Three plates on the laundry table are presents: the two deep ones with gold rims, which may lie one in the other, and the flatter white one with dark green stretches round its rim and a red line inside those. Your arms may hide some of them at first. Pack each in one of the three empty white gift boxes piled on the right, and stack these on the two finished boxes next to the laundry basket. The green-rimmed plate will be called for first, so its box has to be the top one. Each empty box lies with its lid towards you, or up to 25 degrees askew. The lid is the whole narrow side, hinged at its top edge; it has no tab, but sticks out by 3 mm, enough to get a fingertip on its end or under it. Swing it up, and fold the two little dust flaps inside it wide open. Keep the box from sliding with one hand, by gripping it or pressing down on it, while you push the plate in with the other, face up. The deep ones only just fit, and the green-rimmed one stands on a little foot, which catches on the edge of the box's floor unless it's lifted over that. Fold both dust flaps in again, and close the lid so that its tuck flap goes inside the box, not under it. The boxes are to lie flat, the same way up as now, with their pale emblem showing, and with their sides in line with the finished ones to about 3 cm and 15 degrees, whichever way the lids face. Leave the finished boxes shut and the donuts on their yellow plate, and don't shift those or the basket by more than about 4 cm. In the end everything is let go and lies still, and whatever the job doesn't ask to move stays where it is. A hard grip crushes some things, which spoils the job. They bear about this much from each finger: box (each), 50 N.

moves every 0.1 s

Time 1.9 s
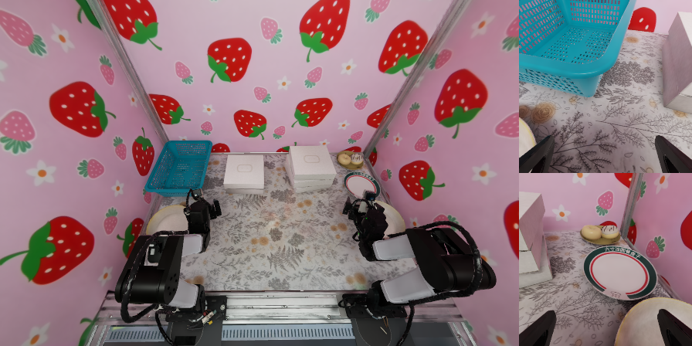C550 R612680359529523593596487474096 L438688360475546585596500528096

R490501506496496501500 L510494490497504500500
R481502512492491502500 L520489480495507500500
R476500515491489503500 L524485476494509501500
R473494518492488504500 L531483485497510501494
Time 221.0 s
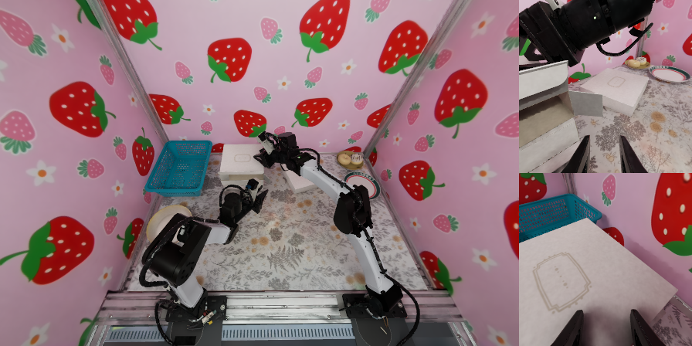C550 R499657407428543554559499581045 L506666365562512577578500437028

R501510498497501498500 L481493499503478497500
R501510497497501498500 L480496501502475498500
R501510498497501498500 L476496502502472498500
R501510498497501498500 L473494503502470497500
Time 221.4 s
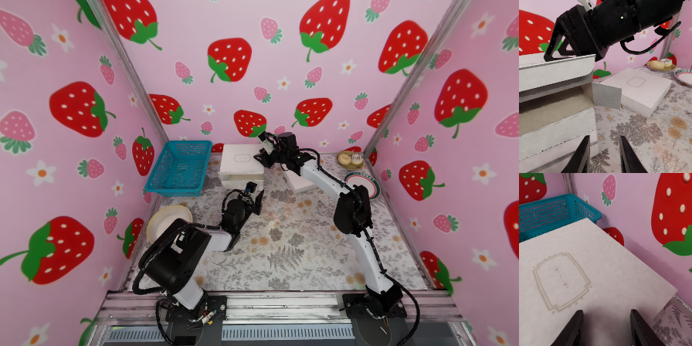C550 R499657407427543554559499581045 L502666365544512589590501456028

R501510498497501498500 L471494503502469497500
R501510498497501498500 L470495503502469497500
R501510497497501498500 L469497502502469497495
R501510498497501498500 L469497501502469497495
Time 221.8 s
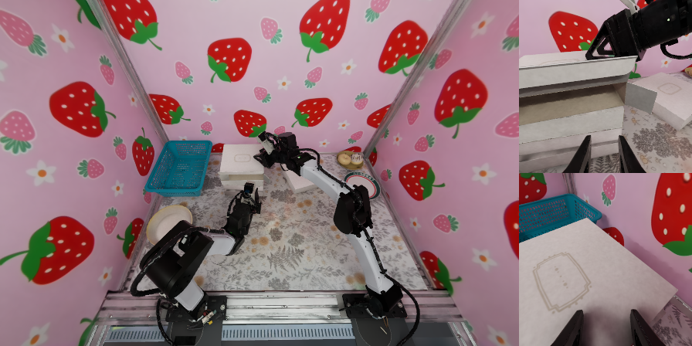C550 R499657407427543554559499581045 L494666365517511598598502483025

R501510498497501498500 L470498500502469497500
R501510498497501498500 L471499501501469497500
R501510497497501498500 L473500502501469497500
R501510497497501498500 L474503502500469498500
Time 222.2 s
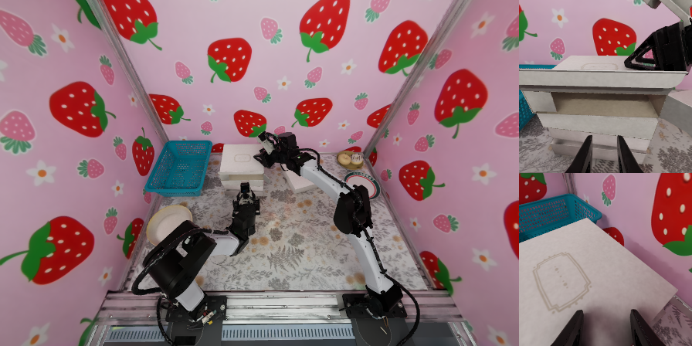C550 R499657407427543554559499581045 L487663365488508599599499512024

R501510498497501498500 L475508501498469499500
R501510498497501498500 L475511499497470500500
R501510497497501498500 L475511498497470501495
R501510497497501498500 L474513497496470502495
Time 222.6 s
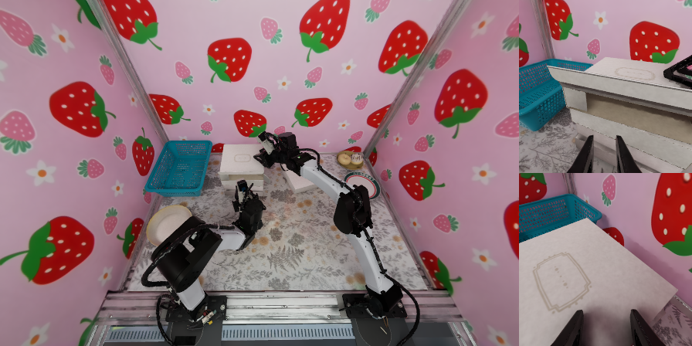C550 R499657407427543554559499581045 L479662366461508592592497540020

R501510498497501498500 L476513505496473503486
R501510498497501498500 L479513512496478503488
R501510498497501497500 L482514516495483503494
R501510497497501497500 L483515515495486503500
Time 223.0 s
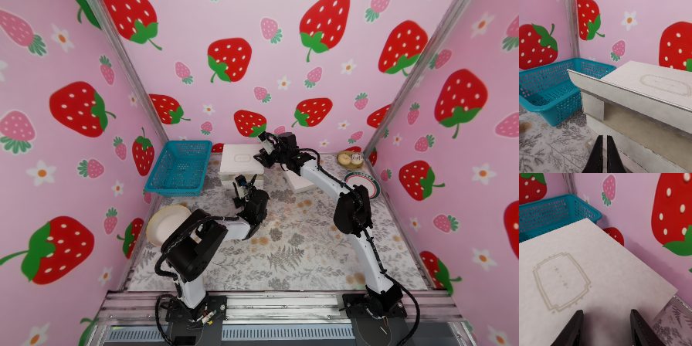C550 R499657407427543554559499581045 L474662370443508581581496558005

R501510498497501498500 L488514511495490503500
R501509498498501498500 L492514508495493503500
R501509498498501498500 L493514507495494503500
R501510498497501498500 L493513508496495503500
